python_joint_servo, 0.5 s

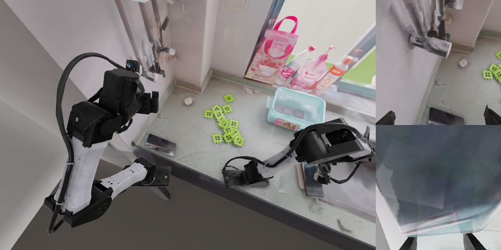R joints -81 105 67 -53 -15 106, 93 -538 34, 26 4 -97, 11 99 7, 49. L joints -29 51 91 -79 -20 -12, 191 193 377, 81 -5 -59, -10 -99 -4, 92. Camera -175 29 828, 49 2 -87, 1 -100 -1
right.servo_j([-1.416, 1.824, 1.170, -0.921, -0.259, 1.849])
right.gripper.move(0.049)
left.servo_j([-0.510, 0.895, 1.581, -1.374, -0.350, -0.214])
left.gripper.move(0.092)

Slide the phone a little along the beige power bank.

right.servo_j([-1.455, 1.796, 1.167, -0.972, -0.253, 1.806])
right.gripper.move(0.051)
